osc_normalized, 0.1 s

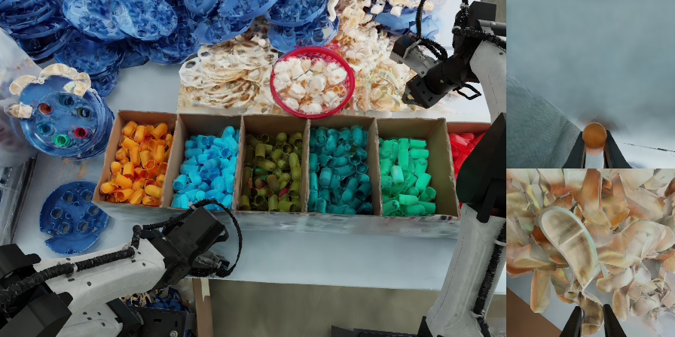R 530 -279 79, 20 25 -95, 71 -70 -3, 21. L 182 216 17, 36 29 -89, -90 35 -25, 16. Camera 60 1 777, 36 7 -93, 9 -99 -4

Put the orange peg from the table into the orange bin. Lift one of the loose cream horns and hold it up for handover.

[0.005, -0.004, 0.005, 0.000, 0.000, 0.000, 0.63, 0.006, -0.008, 0.006, 0.000, 0.000, 0.000, 0.72]
